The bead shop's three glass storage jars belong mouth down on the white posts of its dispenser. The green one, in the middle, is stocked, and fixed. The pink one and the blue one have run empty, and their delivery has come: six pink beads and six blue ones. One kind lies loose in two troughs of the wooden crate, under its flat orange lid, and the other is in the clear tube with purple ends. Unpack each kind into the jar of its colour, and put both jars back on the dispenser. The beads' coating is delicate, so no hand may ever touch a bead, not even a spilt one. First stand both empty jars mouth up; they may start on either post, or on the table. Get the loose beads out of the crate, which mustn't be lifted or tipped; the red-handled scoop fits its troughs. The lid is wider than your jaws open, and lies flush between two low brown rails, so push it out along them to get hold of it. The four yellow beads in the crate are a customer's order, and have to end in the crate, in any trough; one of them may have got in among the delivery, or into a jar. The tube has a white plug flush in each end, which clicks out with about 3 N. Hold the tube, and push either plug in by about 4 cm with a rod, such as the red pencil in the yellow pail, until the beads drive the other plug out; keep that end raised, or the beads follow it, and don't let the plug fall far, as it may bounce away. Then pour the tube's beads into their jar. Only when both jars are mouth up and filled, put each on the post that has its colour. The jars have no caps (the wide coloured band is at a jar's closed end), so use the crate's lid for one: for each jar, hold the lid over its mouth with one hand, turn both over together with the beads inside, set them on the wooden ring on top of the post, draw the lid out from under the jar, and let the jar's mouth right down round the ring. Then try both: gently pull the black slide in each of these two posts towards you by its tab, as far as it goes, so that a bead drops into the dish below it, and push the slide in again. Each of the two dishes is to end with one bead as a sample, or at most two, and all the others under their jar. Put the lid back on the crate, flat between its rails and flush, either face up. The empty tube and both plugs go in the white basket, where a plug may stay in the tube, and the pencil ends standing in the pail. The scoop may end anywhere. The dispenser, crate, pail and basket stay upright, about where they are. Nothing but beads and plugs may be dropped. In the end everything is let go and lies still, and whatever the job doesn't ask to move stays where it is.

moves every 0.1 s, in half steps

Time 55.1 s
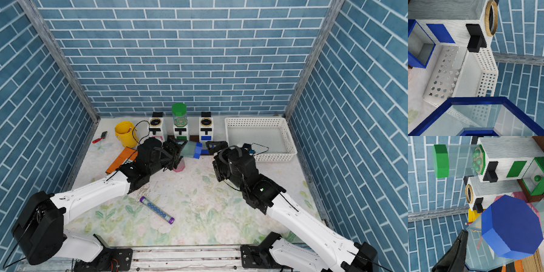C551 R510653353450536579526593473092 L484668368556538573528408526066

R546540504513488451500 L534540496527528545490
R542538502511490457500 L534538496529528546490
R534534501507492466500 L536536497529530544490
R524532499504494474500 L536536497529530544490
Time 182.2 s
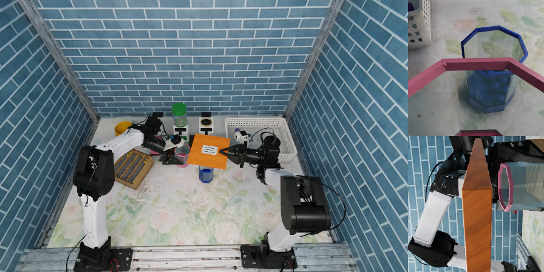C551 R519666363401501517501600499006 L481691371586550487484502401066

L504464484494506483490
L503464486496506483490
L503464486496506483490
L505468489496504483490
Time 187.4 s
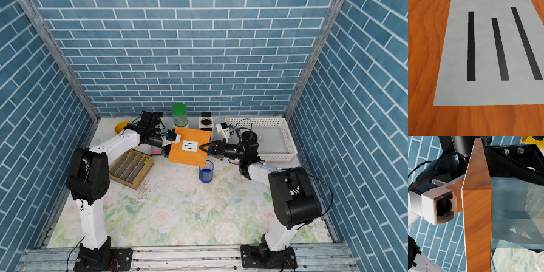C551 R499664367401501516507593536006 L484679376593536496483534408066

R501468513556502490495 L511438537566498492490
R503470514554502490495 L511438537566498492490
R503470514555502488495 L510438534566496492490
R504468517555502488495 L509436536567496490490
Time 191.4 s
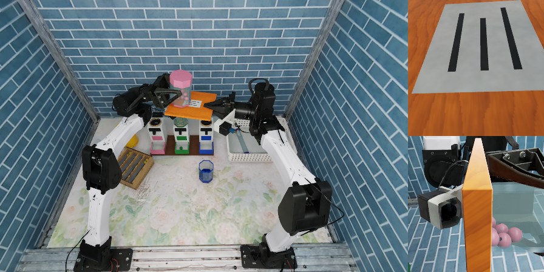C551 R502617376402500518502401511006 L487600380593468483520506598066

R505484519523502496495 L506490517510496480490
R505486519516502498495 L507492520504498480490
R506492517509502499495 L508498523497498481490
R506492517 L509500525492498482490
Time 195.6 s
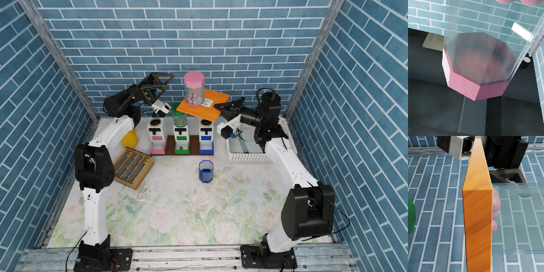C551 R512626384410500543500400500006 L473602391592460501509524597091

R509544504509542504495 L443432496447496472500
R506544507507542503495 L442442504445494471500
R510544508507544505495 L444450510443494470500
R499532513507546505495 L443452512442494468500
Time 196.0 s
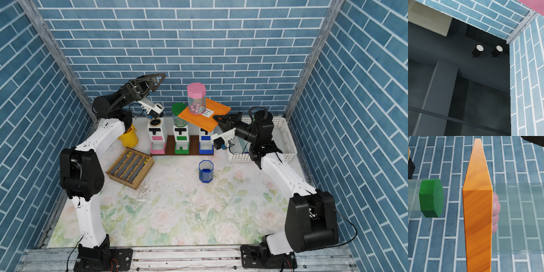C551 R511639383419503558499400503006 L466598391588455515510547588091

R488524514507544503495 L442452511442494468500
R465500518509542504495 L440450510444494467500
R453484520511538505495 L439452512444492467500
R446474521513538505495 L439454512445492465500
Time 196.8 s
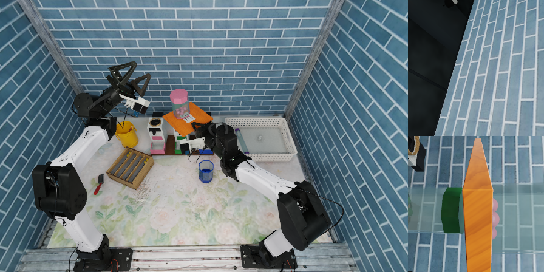C551 R490648384439508579496400506006 L452593393576453545520583553091

R441462532514540508495 L436470509448488459500
R440460532513538510495 L437474507450488458500
R440458530513538510495 L438480505452488459500
R439462529511538509495 L439492506454488460500
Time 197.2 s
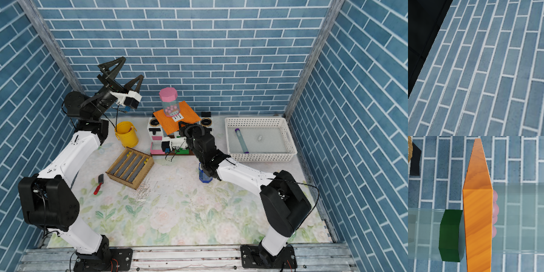C551 R478649386449508585495400506006 L446592393568455558529589535091

R437464526511538509495 L444502505454488460500
R436470524510538508495 L455514503453490457500
R437478522509536506495 L462522502453492457500
R438486520507536505495 L470528501455492458500
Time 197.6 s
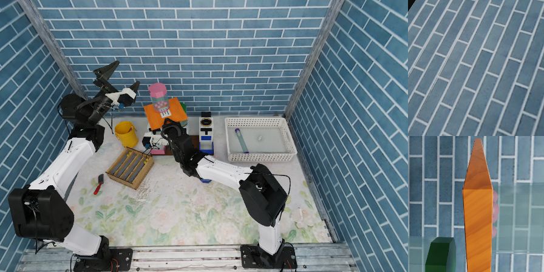C551 R464647389463504593497400503006 L440598393558463573543589512091

R439494518504536502495 L477530499455492458500
R439502518504536502495 L481532499456492459500
R438506516504536502495 L491532496457492457500
R443520513504534502495 L493532495457492457500
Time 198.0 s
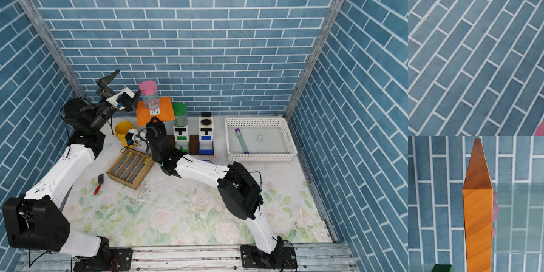C551 R451647391476501597500400501006 L439607393550473582557582492091

R451532510504534502495 L493532495457492457500
R465550507502534501495 L493532495458490459500
R474562507500534500495 L494534493458488459500
R485572505500532500495 L496536494458486459500
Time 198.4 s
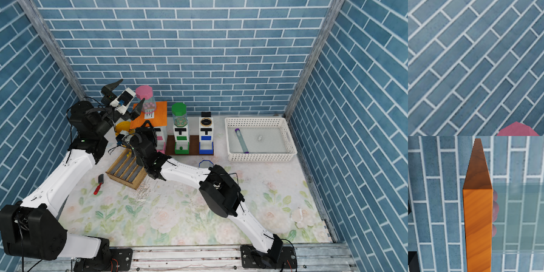C551 R443656393490501599500400501006 L440615392544486589569568476091

R491576501502530501495 L494538493458486459500
R494572500502526501495 L493538495458482459500
R491566501503522503495 L493540495459482462500
R491546505503516503495 L495540496459480462500
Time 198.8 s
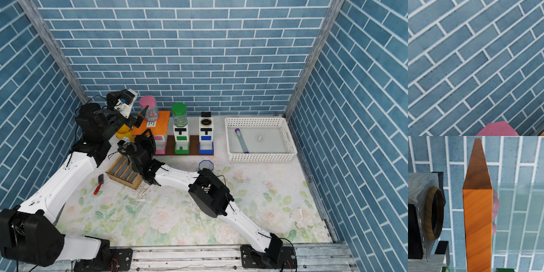C551 R442669394501502600497400502006 L441625392538502592580549466091

R493532508505512504495 L493540497460478464500
R498520510505508504495 L492538499460474464500
R499516513505504504495 L494532500462472465500
R502518516 L493526506466470467500
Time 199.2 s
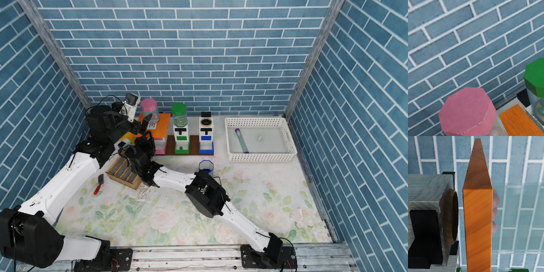C551 R441673395504501600498400501006 L442636390530522593588530464091

R501522520 L492522514468468467500
R498520516 L490528524467464469500
R501518518502504501495 L491538529466462473500
R502512516 L492536531469460476500
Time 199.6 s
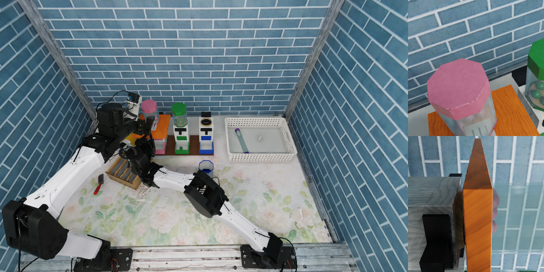C551 R441676396504501600499400501006 L442645392520538590595514473091

R504506512 L492526529474462479500
R503506510 L491512527482468482500
R503506510 L493502527489472485500
R503506510 L496494526495476487500
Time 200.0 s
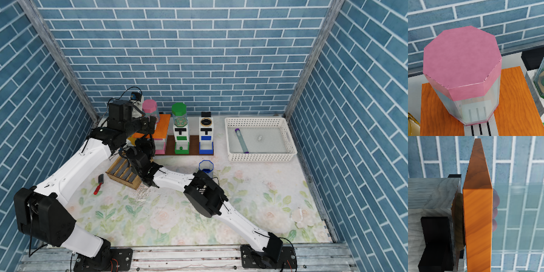C551 R440676396504500600499400500006 L441651394512550586598506483091

R503506510 L499490528498478488500
R503508508 L502488527500480489500
R504506506 L502484527501482492500
R503502503 L504482528503484493500
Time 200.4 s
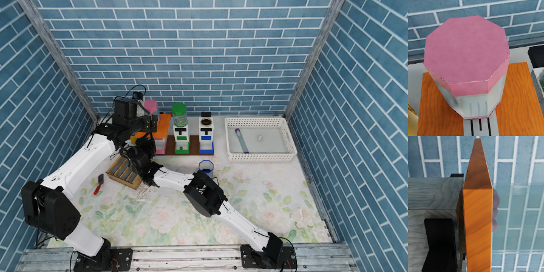C551 R441677397505500600499400500006 L442654396507555583599503490091

R500498500 L503480529505486493500
R501496498 L504480528507488492500
R499496497 L504478523509490493500
L502474520509492493500
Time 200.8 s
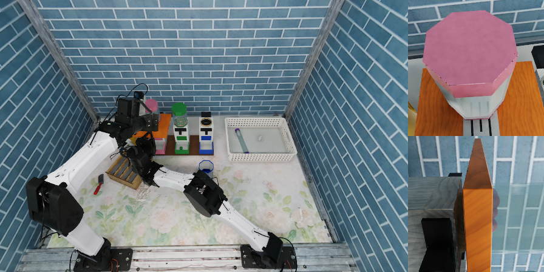C551 R441677397505500600499400500006 L442655398505557582600502492091

L503470519511492494500
L503470519510492496500
L502470520510494496500
L502470520512494496500
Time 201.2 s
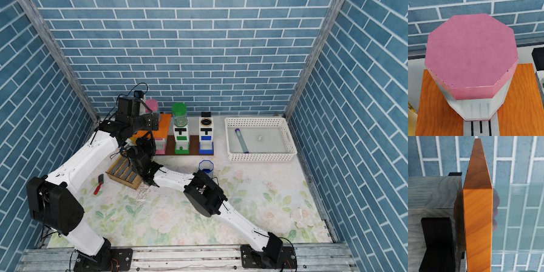C551 R441677397505500600499400500006 L442654398505557582600502493091

L502474516510494496500
L502482512508496497500
L503484510508498497500
L501490507505498498500
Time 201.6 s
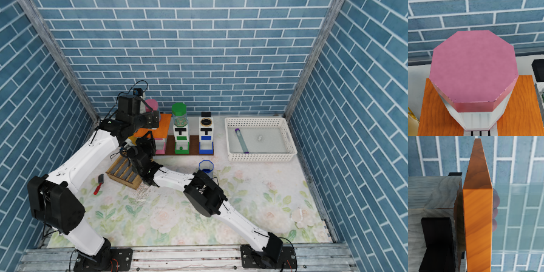C551 R441677397505500600499400500006 L442652400504554584600500496091

L500494504
hold
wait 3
R502502501 L503502510502502501500
L504504521503502499500
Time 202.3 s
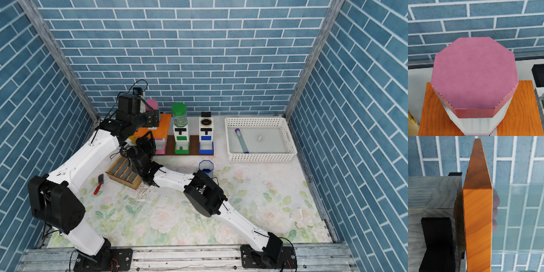C551 R441677397505500600499400500006 L442652401503553585600500496091

R504508502 L505516541
R505514504 L504528554
R506518502 L503534557
R506520502 L499532551
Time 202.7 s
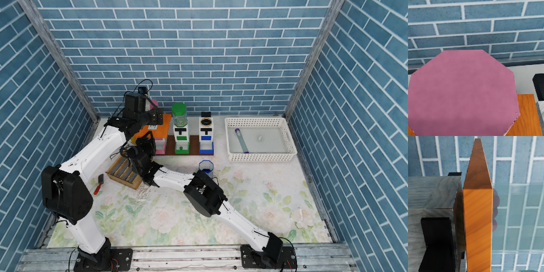C551 R441677397505499600500400499006 L445657408504553585600500496091

R505522504 L493522543
R505516504 L494512536502502501500
R505514504 L494506530
R505516504 L496508526
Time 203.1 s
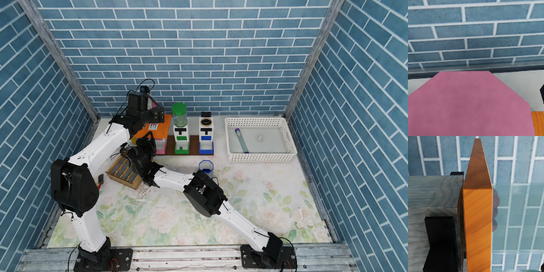C551 R441677397505499600500400499006 L444660414503553585600499497091

R505516504 L494512521
R505514504 L492514519
R505508504 L493510512
R503504503 L493508512
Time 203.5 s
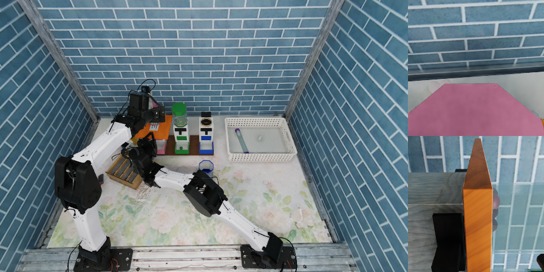C551 R442679398506500600499400500006 L444662416503553585600499497091

L492506514499502502500
L491508516
L491508511
R496502498 L491508505
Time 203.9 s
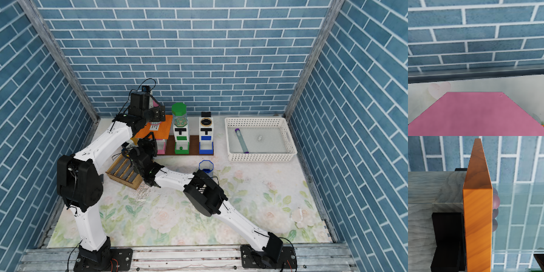C551 R442679398506500600499400500006 L444662418503553585600499497091

R496502498 L492506503
L493504501
L493504501
L495504502
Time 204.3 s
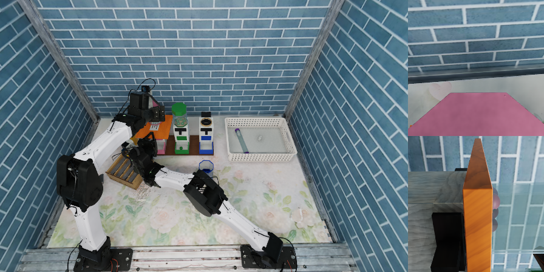C551 R442679398506500600499400500006 L444662418503553585600500497091

L497504501
hold
hold
L500502500500500500460
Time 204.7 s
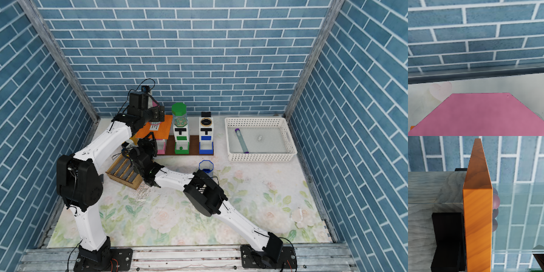C551 R442679398506500600500400500006 L444662418504553585600500496082

L500502500500498500460
L500502500500498500468
L500502500500498500477
L500502500500498500477
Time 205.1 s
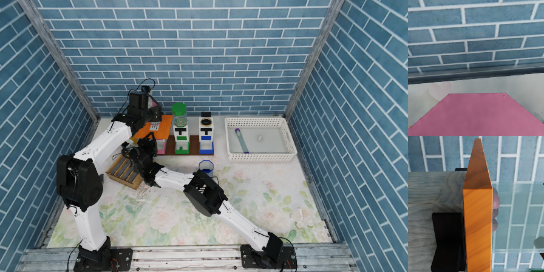C551 R442679398506500600500400500006 L444662418504553585600500496066

L500502500500498500477
L501500498
hold
R502500496
R503498493500502500495
R503498482
R506500474
R507500466
R505500457
R502498447497502497495
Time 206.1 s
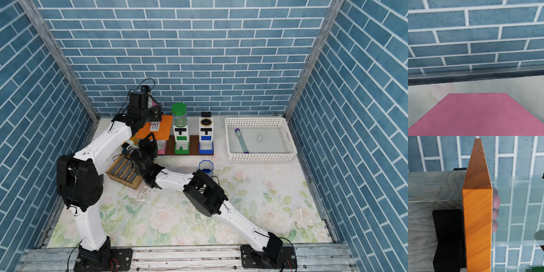C551 R443679397505498600502400498006 L443662419502552585600500497066

R501498440495504496495
R499498435495504496495 L502502496
R499498435495504496495 L502502496
R499498435495502496495 L502502496
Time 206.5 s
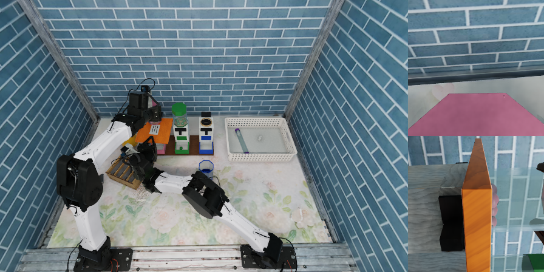C551 R443679392506498600502400498006 L443662419502552585600500497066

R496498436495502496495
R497498434495502496495
R497498432495504496495
R499496424496502494495
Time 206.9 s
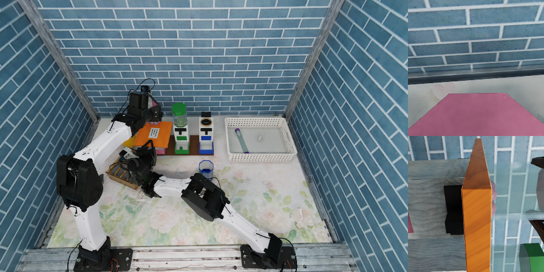C551 R443679386507498600502400498006 L443662418502553585600501497066

R499498418496502494495
R498486410495502491495
R496476410495502491495
R498474426495502491495
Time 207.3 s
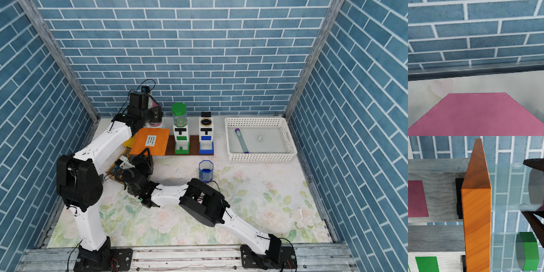C551 R440680374505500600500400500006 L443663418503554584600500496066

R507458447498502495495 L501494503
R520444467499506497495 L500490504
R527440476499508497495 L500490504
R526444478499508497495 L500490504
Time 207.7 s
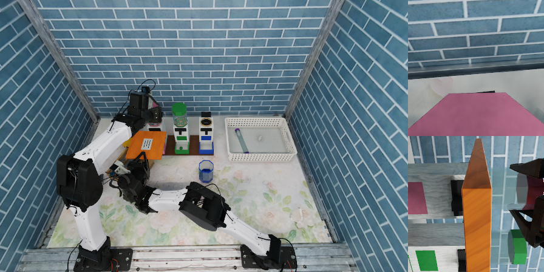C551 R439677369504499600501400499006 L443664417503555584600500496066

R523454481500506496495 L500490504
R519464480498504495495 L500490504
R516468476499504493495 L498492504
R514464476498502495495 L498492504
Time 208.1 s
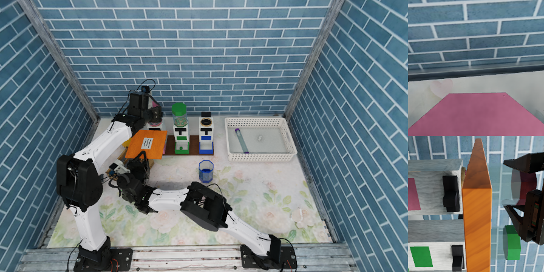C551 R440675368505499600501400499006 L443663418503554584600500496066

R514458476 L499494502
R515458478 L500496500
R516462481 L500496500
R517470485
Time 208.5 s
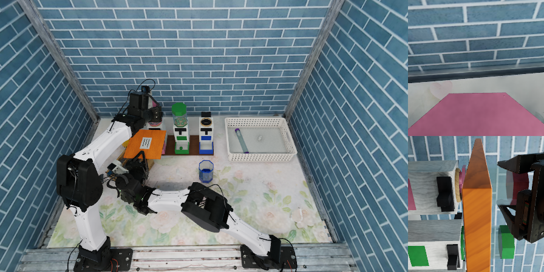C551 R439672367504499600501400499006 L444663418503553585600500496066

R516476487498504495495
R516476487498504495495
R516474487
R513476488
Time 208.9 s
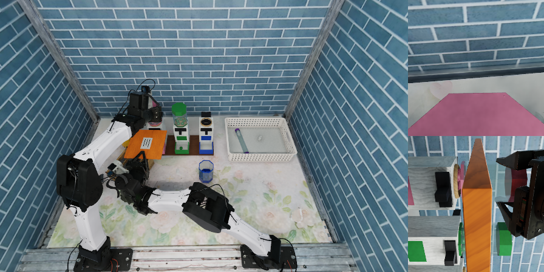C551 R440671366505500600499400500006 L444663418503553585600500496066

R509482493
R505496498
R502508501
R500512500
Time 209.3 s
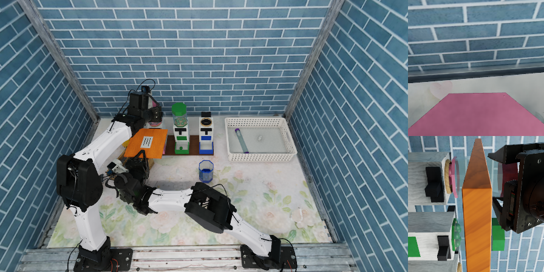C551 R442668365506500600500400500006 L444663418503553585600500496066

R499508502
R497506501
R497504501
R497504501
R497504501
R497504501
R497504501
R497504501
R497504501
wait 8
L500502500
L500504500
L500508500497502501490
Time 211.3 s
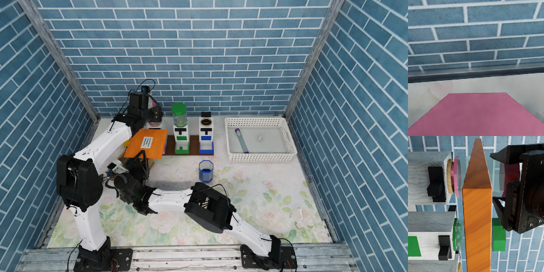C551 R441669365506500600499400500006 L443663418503553585600500496066

L500512500
L502514501
L504518502
L504520502496502500490
L503524503
L503524503
L503526503
L503526503
L503526503
L503526503
L503526503
L505524504
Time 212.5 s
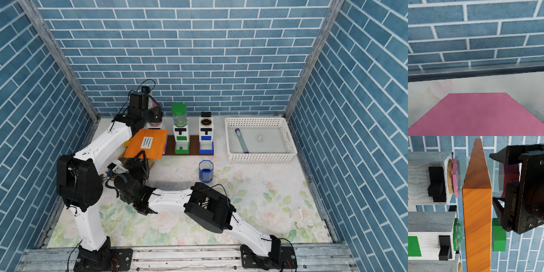C551 R441669365506500600499400500006 L443663418503553584600500496066

L503520503
L503514503497500501527
L501508503497500501527
L502506501497500501522
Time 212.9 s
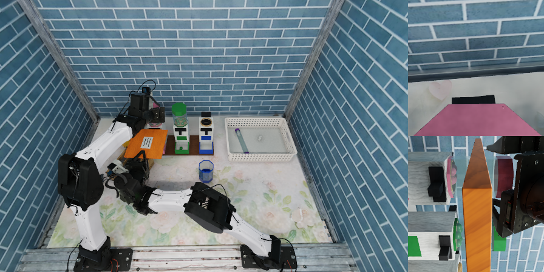C551 R441669365506500600499400500006 L444664419503553585600500496090

L501510498
L502510496
L500506496
L500502496
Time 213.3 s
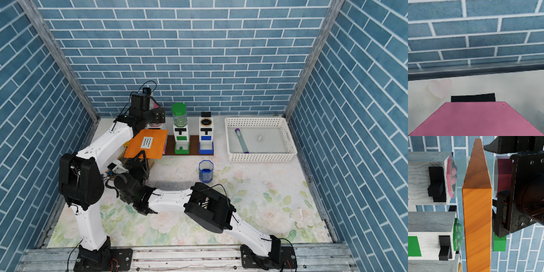C551 R441669365506500600499400500006 L444666419503554584600501496091

R499492497504486506495
R496484494506474511495
R520482489506460507495
R544462483506450507495
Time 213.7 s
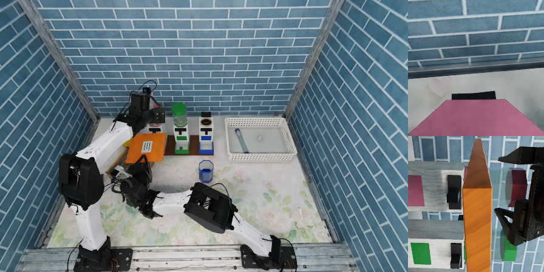C551 R442676363494501600494400501006 L444666418503555583600501496091

R564436474505444513495
R574420478507442520495
R551430486506456522495
R548450483506456517495
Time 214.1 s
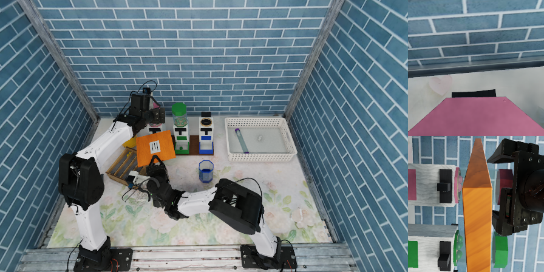C551 R454670360473501596495400500006 L444666418503556583600501496091

R550466473504452510495
R550478473502458505495
R557466476503460510495 L499496491
R559460472502456512495 L498494480498498499500
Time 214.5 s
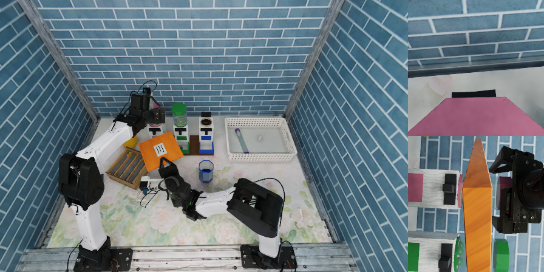C551 R463670357454503589494400500006 L444666418503556583600501496091

R566470466501458509495 L495492474
R570472466499460508495 L494478461
R569478463500460506495 L493460448503498499500
R576490462497460503495 L495438438507498499500
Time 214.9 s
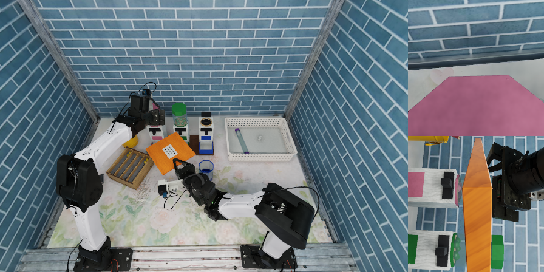C551 R474668355441502581495400499006 L443667416502558582600502496091

R559496466496466500495 L498434445510498497500
R558498463494468500495 L507444447510500496500
R562502460493468501495 L513466447508502497500
R579510459492468499495 L519480443508504497500
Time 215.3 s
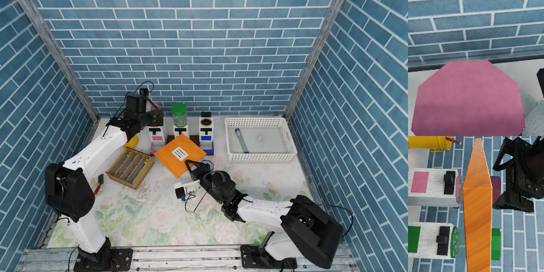C551 R486666352431503573495400500006 L444659409504555584600501494091

R562510465492472499495 L516476455509502495500
R557508461491474501495 L524488456510506496500
R559510457491474501495 L534504453508510497500
R576514456489476500495 L544524445505514498500
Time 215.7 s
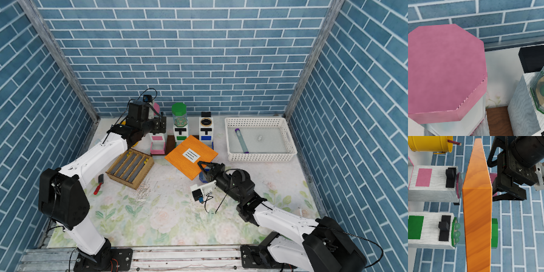C551 R500664349425503566496400500006 L450663401509556583599501489091

R562512460491478501495 L540516456505512498500
R557510461491482501495 L536512459505516498500
R559514461491484501495 L536508460505522498500
R574510466493490501495 L540514454502528501500
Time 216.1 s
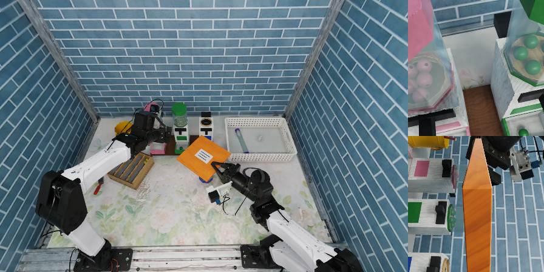C551 R513661347423501564498400499006 L455671395515559580598502480091

R558510470493490501495 L537508461502524501500
R553512470491492501495 L533502466504526502500
R560516470491496501495 L527500470504528500500
R575514474493502501495 L526500467502532501500
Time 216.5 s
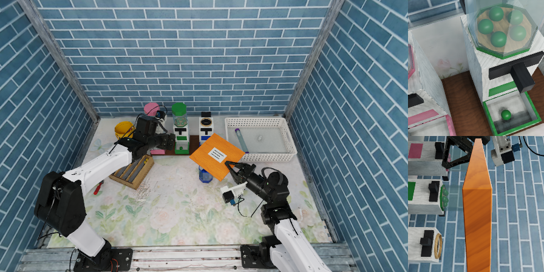C551 R523659346424499566498400497006 L460675391522561576595503470091

R555516475491500501495 L521494474504528500500
R541520478488498502495 L527498470502534501500
R537520483488500502495 L532508463502542501500
R525520486463498528495 L537514457500550500500
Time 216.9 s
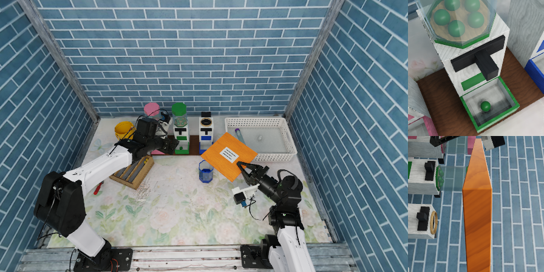C551 R534656345429497570499400495006 L465678387535564569588503452091

R512520487440496553495 L539520453500554500500
R497518486420492575495 L538520455503556499500
R495518487410492584495 L540522454503558497500
R496518490404494588495 L540528454504560495500
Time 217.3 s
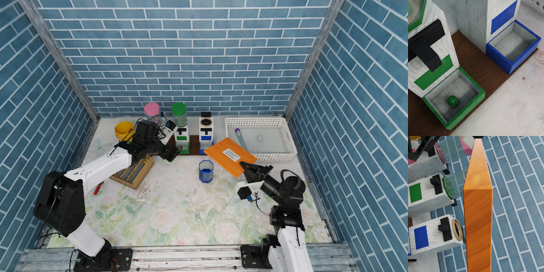C551 R535656344428498569529408527006 L470682381552564556572502431091

R497518490400496591495 L542532455503560493500
R497516490400496593495 L542540455504560491500
R499516491398496592495 L543546453505558489500
R499516493397496594495 L542544450505558487500
